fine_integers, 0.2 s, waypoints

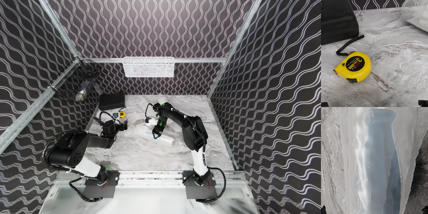R 278 -37 76, -29 28 -92, 88 -30 -37, 94. L 391 266 66, 92 -6 -40, -7 -100 -2, 94. Camera -55 -60 800, 63 0 -78, 0 -100 0
27829,-3728,7605,-22463,-15617,1153,9440,39064,26612,6627,26081,-1127,17114,9440

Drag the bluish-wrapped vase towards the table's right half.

27533,-2214,4737,-22426,-15740,672,9440,39067,26612,6634,26079,-1127,17117,9440
